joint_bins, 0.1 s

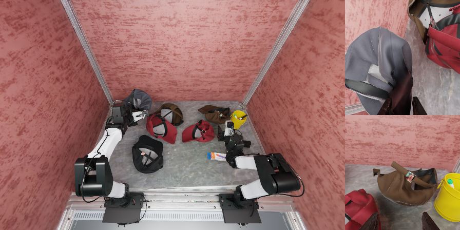R joints 7 87 19 59 5 -2, 392 -272 155, 99 3 -15, 4 -100 8, 46. L joints 3 83 60 -8 15 74, 439 277 222, 82 -23 -52, -57 -29 -77, 23. Camera -117 60 890, 63 -1 -77, 1 -100 1

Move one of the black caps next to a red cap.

128 128 128 128 128 128 131 122 121 125 128 127 126 0
